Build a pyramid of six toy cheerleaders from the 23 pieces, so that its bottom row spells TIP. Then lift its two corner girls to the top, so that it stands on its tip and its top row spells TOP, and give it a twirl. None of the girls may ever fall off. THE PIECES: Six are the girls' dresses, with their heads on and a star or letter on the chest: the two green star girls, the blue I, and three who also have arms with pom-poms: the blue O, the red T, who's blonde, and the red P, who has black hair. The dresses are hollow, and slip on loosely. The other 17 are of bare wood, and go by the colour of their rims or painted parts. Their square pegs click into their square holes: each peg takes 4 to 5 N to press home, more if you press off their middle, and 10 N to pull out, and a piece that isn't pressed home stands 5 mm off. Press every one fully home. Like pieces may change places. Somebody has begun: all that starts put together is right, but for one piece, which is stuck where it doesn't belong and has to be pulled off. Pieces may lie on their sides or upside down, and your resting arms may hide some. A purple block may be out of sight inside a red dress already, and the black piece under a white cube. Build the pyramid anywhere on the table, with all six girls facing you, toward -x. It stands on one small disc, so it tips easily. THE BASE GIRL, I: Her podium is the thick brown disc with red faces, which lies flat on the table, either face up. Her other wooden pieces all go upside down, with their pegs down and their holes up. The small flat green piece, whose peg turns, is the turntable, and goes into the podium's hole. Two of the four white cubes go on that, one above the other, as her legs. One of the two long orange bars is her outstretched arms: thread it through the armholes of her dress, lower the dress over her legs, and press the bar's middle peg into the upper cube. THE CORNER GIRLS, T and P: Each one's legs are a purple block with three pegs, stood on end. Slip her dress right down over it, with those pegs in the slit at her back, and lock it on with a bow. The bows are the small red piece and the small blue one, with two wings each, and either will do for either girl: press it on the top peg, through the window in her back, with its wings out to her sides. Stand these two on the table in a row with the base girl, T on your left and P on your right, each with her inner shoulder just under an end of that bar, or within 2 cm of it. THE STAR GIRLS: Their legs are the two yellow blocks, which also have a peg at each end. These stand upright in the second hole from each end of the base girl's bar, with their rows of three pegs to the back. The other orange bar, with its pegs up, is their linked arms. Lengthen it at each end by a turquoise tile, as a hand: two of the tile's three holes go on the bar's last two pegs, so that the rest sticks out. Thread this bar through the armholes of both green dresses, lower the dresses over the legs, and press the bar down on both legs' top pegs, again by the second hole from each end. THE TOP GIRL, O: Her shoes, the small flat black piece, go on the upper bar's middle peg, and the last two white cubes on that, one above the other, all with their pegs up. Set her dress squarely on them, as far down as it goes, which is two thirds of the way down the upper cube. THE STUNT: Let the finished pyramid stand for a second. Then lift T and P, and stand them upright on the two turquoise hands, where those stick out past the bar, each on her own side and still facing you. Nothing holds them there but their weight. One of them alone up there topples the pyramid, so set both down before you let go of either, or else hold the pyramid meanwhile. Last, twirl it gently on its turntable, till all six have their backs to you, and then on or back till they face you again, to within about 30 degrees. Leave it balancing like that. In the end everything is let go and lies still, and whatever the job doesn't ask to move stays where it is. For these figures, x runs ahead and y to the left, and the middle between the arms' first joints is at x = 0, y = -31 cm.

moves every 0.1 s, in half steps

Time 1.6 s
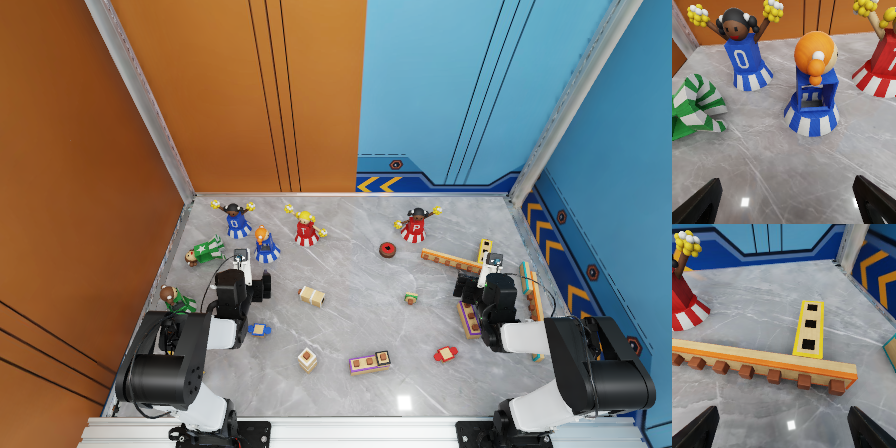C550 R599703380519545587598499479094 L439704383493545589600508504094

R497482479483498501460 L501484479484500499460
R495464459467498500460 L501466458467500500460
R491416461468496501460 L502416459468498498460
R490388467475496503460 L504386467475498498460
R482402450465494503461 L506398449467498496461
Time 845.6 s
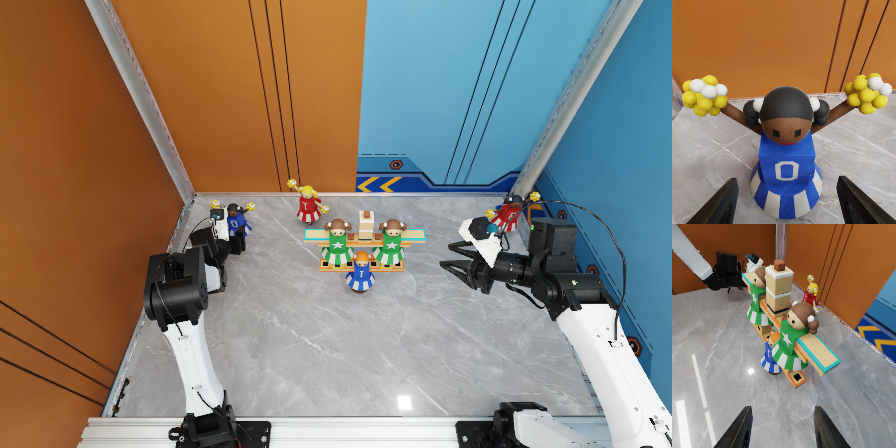C550 R556646355425541552554493584046 L420704425507525596600499493071

R488522497489490510500
R488522497489490510500
R488520497490490508500
R488520497490490508500
R488520497490490508500
R488518497490490508500
R488518497489490510500
R488520497487490509500
R488520497487490509500
R488520497490490508500
R488520497490490508500
R488520497487490509500
R488520497487490509500
R488520497487490509500
R488520497487490509500
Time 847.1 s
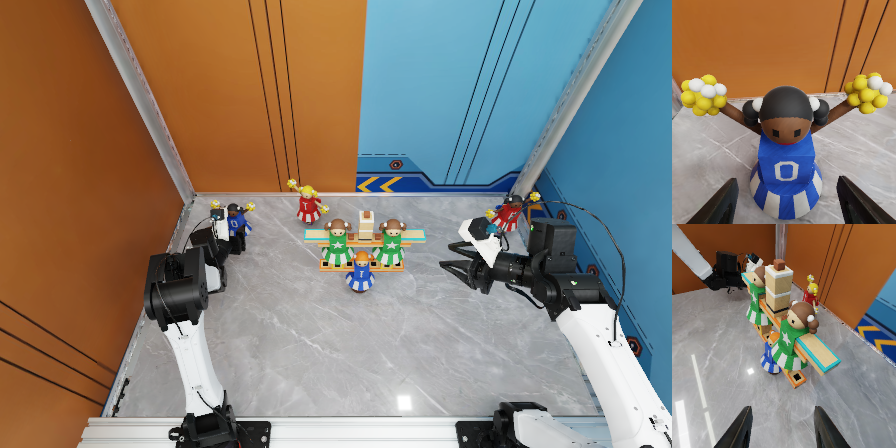C550 R556646355425541552554492584046 L420704425507526596600499493071

R488520497487490509500
R489518495490490508500
R492512495492494505500
R496508495495496504500
R498504496
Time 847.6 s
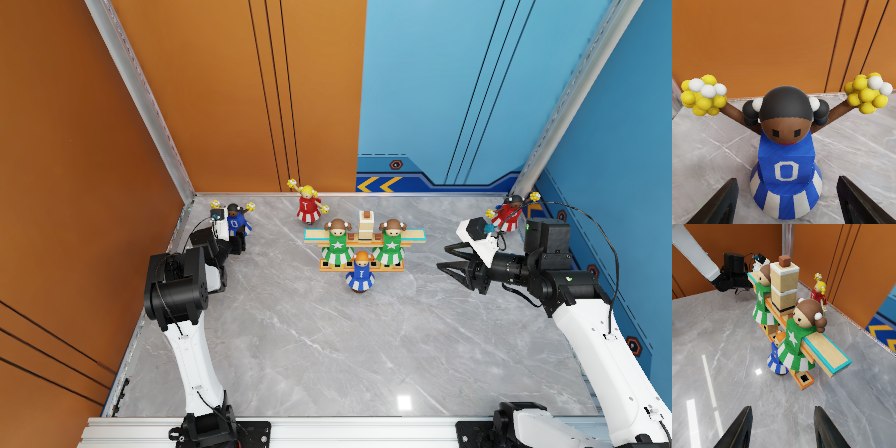C550 R555648355422541548551497586046 L420704425507526596600499493071

R498504496
R499504497
R499506497
R499506497 L500508514498500499500
R498506499 L500516526497500498500
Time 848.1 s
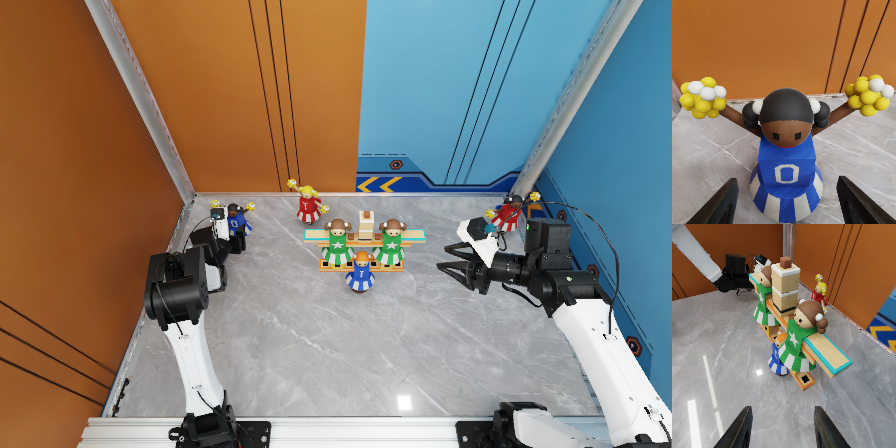C550 R555648355422540548551497586046 L420704427507525597600500492071

R498506499 L501518524
R499506497 L502520520492500497500
R498506499 L501520517492500497500
R498506499 L500516514494500498500
R498506499 L501520513494500498500
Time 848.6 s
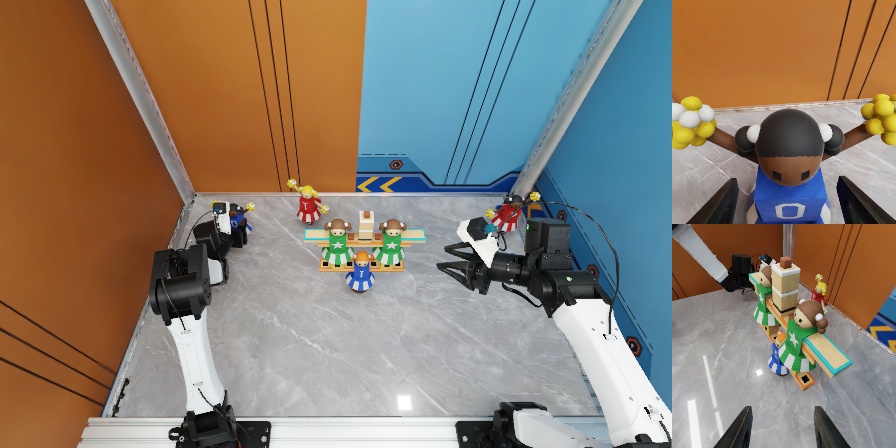C550 R555648355422540548551497586046 L421704432508524597600500492071

R499506497 L502522511492500497500
R499506497 L501522513492500497500
R499506497 L501518510494500498500
R498506499 L501516510494500498500
R498506499 L502516511
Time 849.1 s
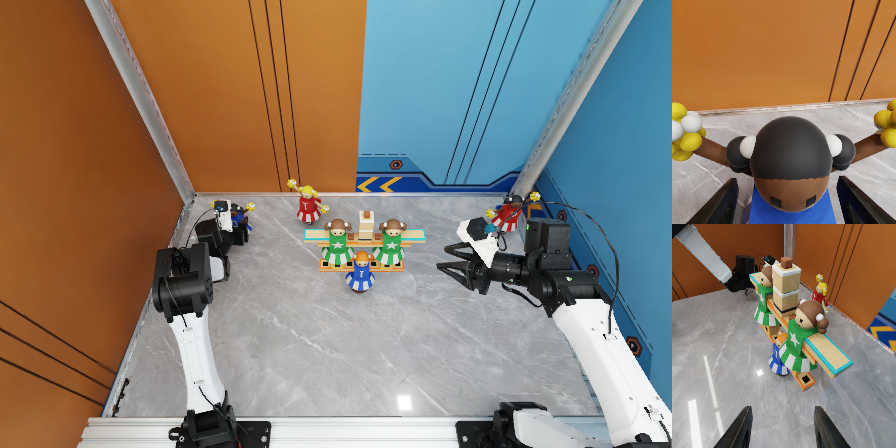C550 R555648355422540547551498586046 L421705435508524597600500492071

R500506500 L502516508
R499504497 L502516501
R499504497 L501518498494500498500
R499504497 L500518496494498498500
R499504497 L500516496
